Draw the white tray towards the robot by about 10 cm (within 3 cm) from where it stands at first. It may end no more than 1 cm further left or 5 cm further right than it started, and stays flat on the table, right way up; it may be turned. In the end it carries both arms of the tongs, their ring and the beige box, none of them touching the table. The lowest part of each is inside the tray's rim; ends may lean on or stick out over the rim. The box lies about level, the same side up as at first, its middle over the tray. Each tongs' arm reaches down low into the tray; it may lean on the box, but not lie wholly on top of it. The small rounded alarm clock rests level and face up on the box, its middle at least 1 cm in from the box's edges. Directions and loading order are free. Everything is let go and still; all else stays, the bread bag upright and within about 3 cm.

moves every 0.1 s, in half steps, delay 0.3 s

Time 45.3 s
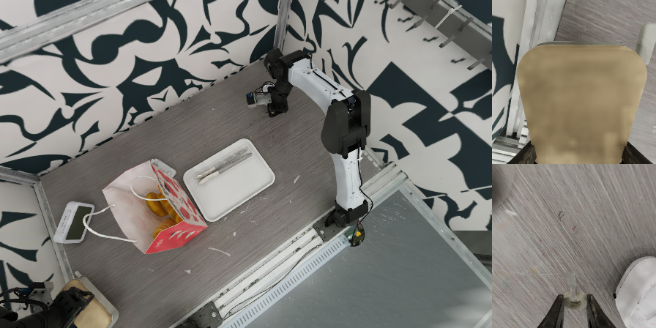C571 R525677362484599498493501600024 L381672198501600499559500580062

R495486485501506503500
R492488464501516503500
R489490443501526503500 L500502500500500500505
R482492427502538501500
R471494422505544503500
R473496445508538503500
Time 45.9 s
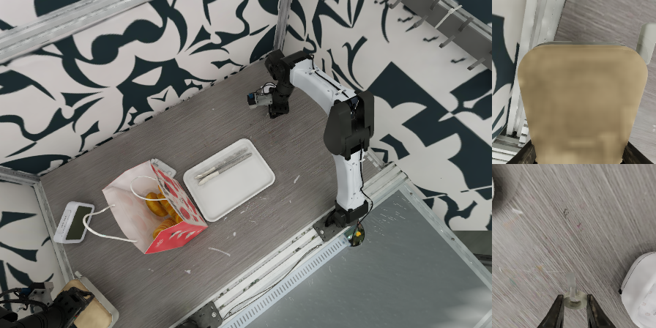C571 R527677357485599497498503600024 L381672198501600499559500580063

R478500448509542501500
R480502449509546501500
R489506453507542500500
R484502447507544500500
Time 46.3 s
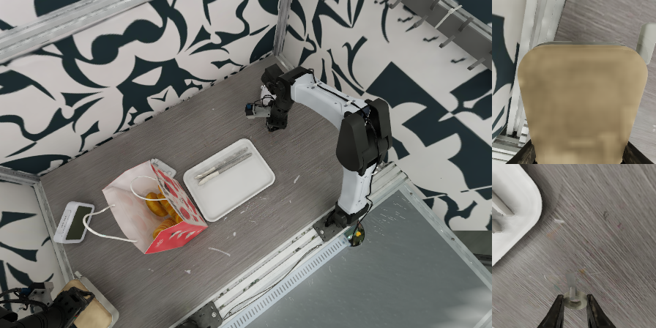C571 R523675344483599499514504599024 L381672198501600499559500580064

R482500446509548501500
R486504451507542500500
R485502445507544500500
R483504444507550500500
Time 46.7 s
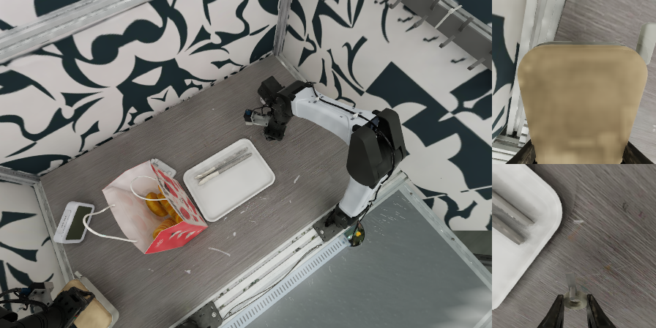C571 R521675333485599502533503594024 L381672198501600499559500580064

R489506453506544499500
R487504446507546500500
R487506442507550500500
R493506451507544500500
